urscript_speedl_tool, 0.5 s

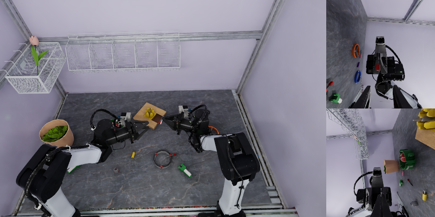R 1 717 516, -93 6 37, 2 99 -11, 1. L -80 704 469, 90 6 43, 2 -100 9, 34. Camera 888, 0 78 63, 100 1 0

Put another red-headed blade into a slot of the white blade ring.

speedl(in_tool([0.001, -0.001, 0.001, 0.01, 0.00, 0.00]), a=5) # right
rq_move(255) # right
speedl(in_tool([-0.005, 0.000, 0.002, 0.00, -0.01, 0.00]), a=5) # left
rq_move(162) # left
